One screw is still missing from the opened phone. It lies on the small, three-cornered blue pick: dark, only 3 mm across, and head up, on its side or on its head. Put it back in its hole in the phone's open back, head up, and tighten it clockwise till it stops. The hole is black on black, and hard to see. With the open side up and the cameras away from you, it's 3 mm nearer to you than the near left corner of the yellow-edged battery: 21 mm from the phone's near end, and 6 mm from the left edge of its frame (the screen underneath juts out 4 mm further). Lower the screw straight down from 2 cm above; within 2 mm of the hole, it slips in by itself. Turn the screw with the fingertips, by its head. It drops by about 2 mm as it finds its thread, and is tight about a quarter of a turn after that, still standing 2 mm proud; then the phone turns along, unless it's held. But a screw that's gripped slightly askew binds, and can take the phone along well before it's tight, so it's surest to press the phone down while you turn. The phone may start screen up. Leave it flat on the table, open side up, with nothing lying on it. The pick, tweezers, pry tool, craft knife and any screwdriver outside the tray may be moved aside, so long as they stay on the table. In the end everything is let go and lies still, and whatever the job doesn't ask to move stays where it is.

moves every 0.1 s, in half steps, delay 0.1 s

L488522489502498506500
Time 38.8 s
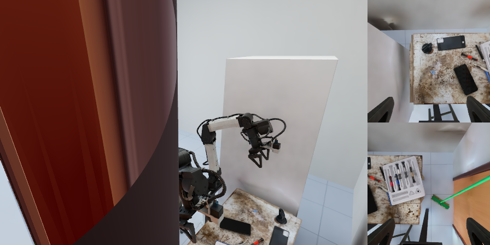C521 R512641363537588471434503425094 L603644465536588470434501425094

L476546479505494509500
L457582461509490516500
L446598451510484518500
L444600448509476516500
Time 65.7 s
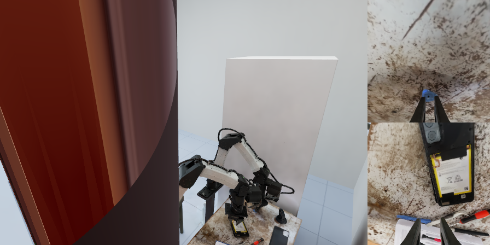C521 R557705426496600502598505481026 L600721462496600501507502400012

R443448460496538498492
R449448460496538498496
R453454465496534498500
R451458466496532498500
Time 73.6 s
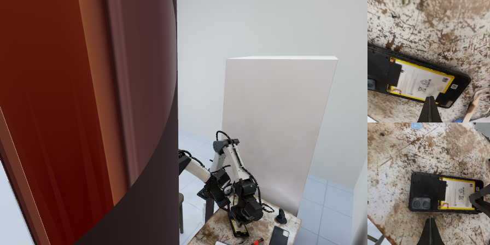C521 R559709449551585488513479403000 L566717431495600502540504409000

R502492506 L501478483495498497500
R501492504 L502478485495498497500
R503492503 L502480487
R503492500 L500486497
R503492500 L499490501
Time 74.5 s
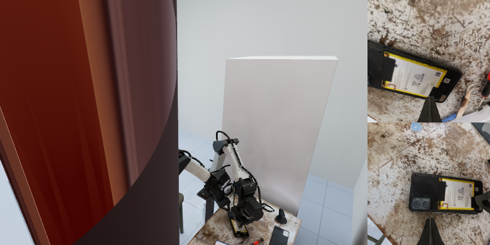C521 R559709450552585489513479403000 L566716429496600500541502409000

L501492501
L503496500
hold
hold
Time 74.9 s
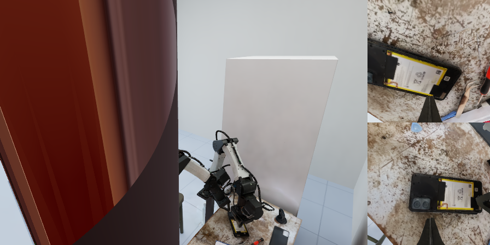C521 R559708450552585489513479403000 L566715429496600500541501409000

hold
L523498514501514499514
L546496528503528497506
L578494549503550495500
L600492564503568492500
L596494570505582485505
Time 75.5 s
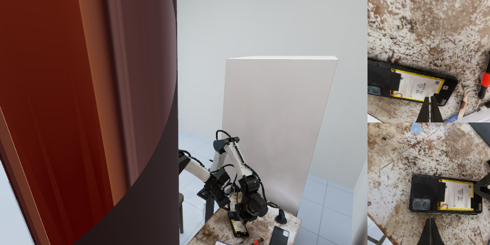C521 R559708450552584489513480403000 L574713432497600500531500405002

L582502572508590482505
L564508563507592478505
L561512550502592472500
L556510536494590466500
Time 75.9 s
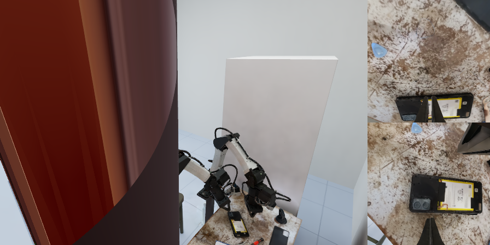C521 R559708450552584489513480403000 L587711443505600501495502400005

L551510524488588462500
L545508511481586458505
L540508502476584455505
L530508492472580453500
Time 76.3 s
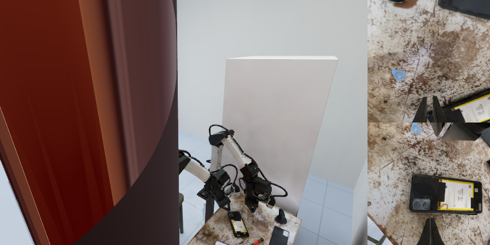C521 R559708450552584489513480403000 L592712451517598493458501409009

L522504480463578452500
L512500468456578453500
L502496460450578456500
L493492450443576457500
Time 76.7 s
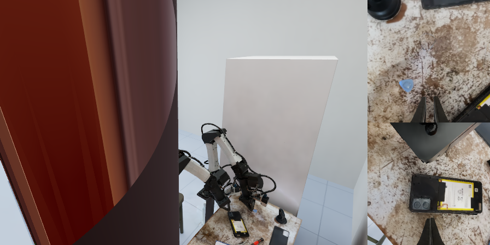C521 R559708450552584489513479403000 L593715455529592475431502427010

L485488447436576458500
L479482444436572461500
L475472442434568462500
L479462441441558464500
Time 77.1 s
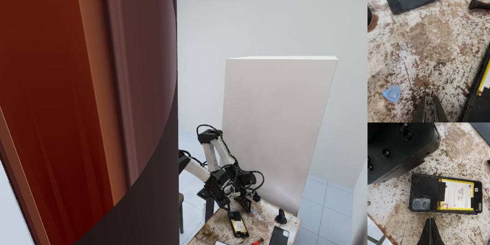C521 R559708450552585489513479403000 L589719454527581448414496449010

L482462446448548469500
L488468457462536475500
L491474468473526481500
L494476476480520486500
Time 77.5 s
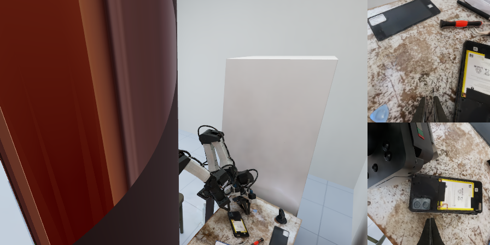C521 R559708450552585489513479403000 L587717448524568431407497465010

L493484483482516489500
L492488485485514492500
L492490488488512492500
L492490488489510494500
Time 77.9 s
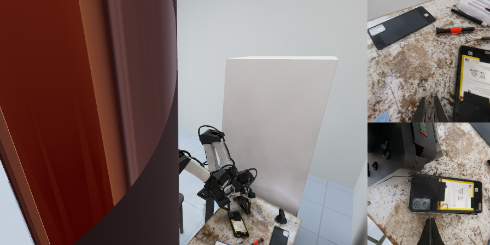C521 R559708450552585489513479403000 L586715447523565427405498468010

L499488490491506492500
L503488492492504494500
L506492495495502494500
L504496496
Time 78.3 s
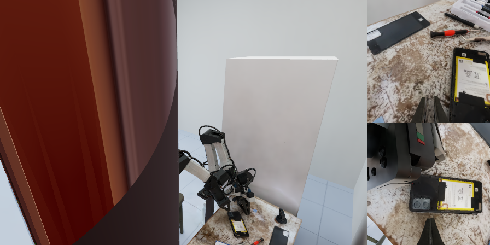C521 R559708450552585489513479403000 L585714446521561424404499472010

L501500499
hold
hold
hold
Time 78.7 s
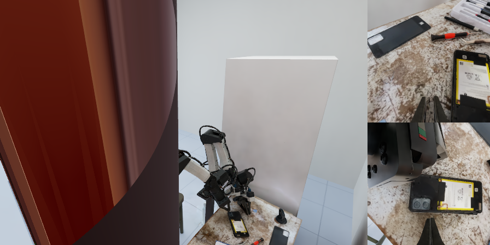C521 R559708450552584489512479403000 L586714445522560423404500472010

L500510500
L500516500
L501520499
L504510499
L507506496
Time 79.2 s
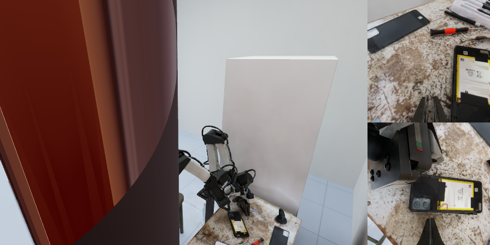C521 R559708450552584489512479403000 L585717446521561424404498472010

L509506495
L504510496
L506508498
L506502498
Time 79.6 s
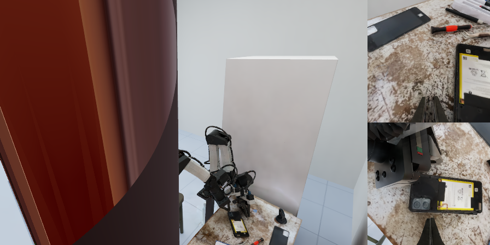C521 R559708450552584489512479403000 L586718445521561424404499472010

L506500498
L504500499
hold
hold
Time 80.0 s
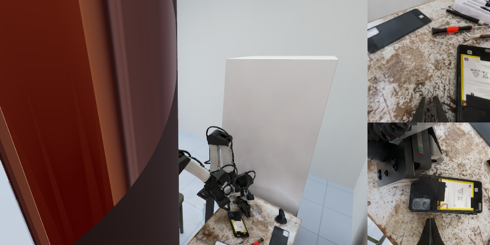C521 R559708450552584489512479403000 L586718445522560423404500472010

hold
hold
L501504501
L501506501
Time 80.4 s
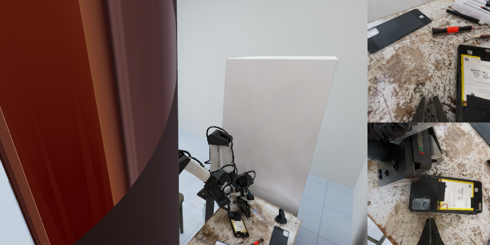C521 R559708450552584489512479403000 L586718445522560423404500472010

L501508501
L501508501
L503506500
L503504500
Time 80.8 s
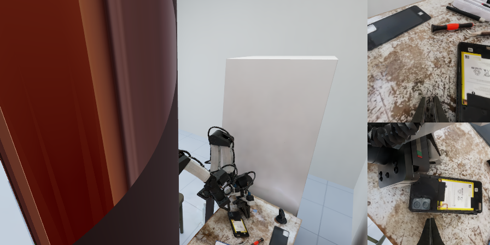C521 R559708450552584489512479403000 L586720445521561423404499472010

L504502499
hold
hold
hold
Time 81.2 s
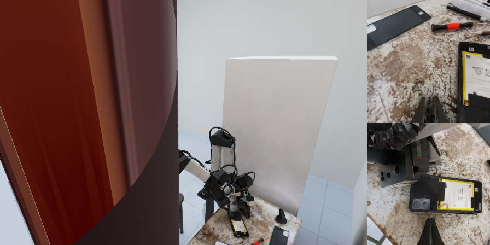C521 R559708450552584489512479403000 L586720445522560423404500472010

hold
L501502501
L501504501
L501504501
L501504501
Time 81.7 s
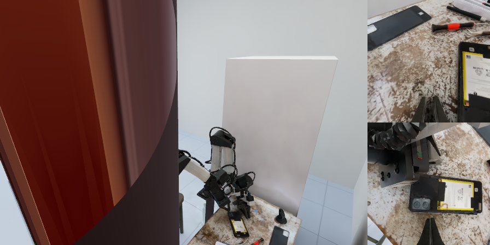C521 R559708450552584489512479403000 L586720445522560423404500472010

L500504503
L500504503
L500504503
L500504503
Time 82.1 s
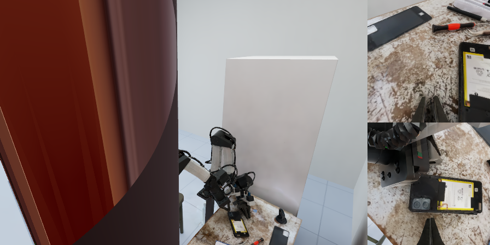C521 R559708450552584489512479403000 L587720445522560423404500472010

L499504501
L499504501
L499504501
L499504501
L497504503
L499504501
L497504503
L496504501
L496506501
L496506501
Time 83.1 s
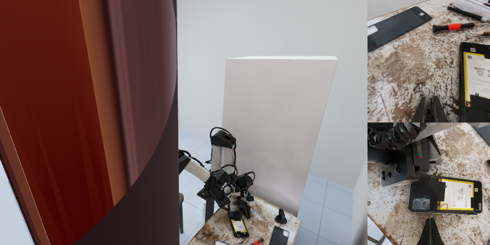C521 R559708450552584489512479403000 L587720445523559423404501472010

L496506501
L496506501
L494506502
L494506502
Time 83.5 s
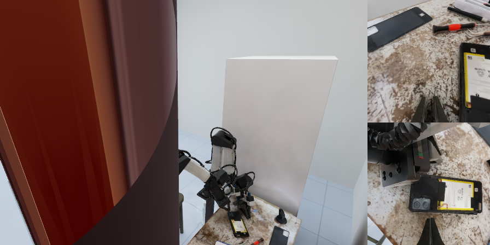C521 R559708450552584489512479403000 L587720445523559423404501472010

L494506502
L494506502
L494506502
L494506502
L494506502
L496506501
L497504503
L497504503
L499502501
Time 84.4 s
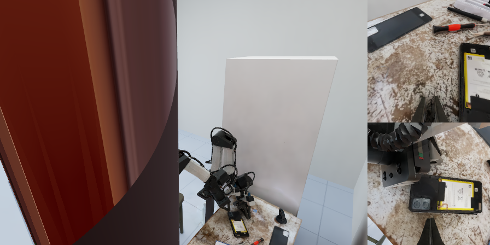C521 R559708450552584489512479403000 L587720445523559423404501472010

L499502501
hold
L499502501
hold
hold
L497502503
hold
hold
L499502501501500501489
L499502501501500501489
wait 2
